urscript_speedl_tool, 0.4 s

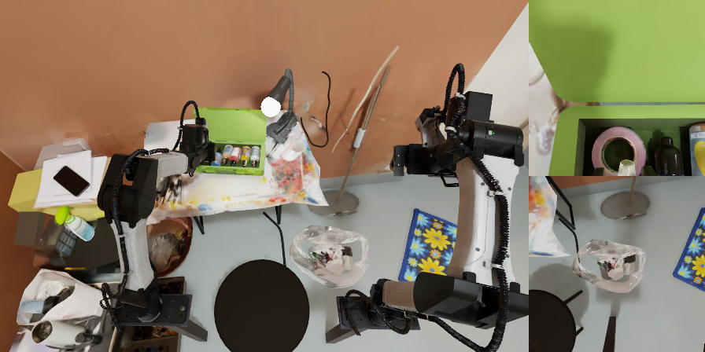R 351 543 405, 2 88 47, 100 1 -5, 94. L -228 792 687, 5 63 77, 100 0 -7, 21. Camera 855, -1 82 57, 100 2 0

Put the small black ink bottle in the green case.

speedl(in_tool([0.000, 0.000, 0.000, 0.00, 0.00, 0.00]), a=5) # right
rq_move(0) # right
speedl(in_tool([-0.019, 0.022, 0.009, 0.00, -0.01, 0.00]), a=5) # left
rq_move(227) # left
